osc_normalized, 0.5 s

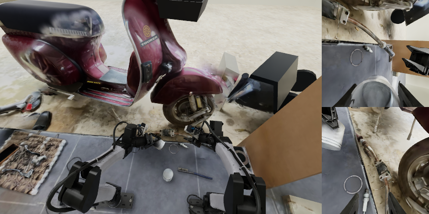R 330 -131 438, 42 75 -52, 91 -33 26, 39. L 294 49 412, 36 -83 -42, -2 -45 89, 57. Camera -101 -3 1146, 68 5 -74, 8 -100 1

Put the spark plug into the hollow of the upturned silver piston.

[0.020, -0.039, -0.413, -0.118, 0.128, -0.074, 0.19, -0.226, 0.151, -0.188, 0.834, -0.539, -0.069, 0.64]
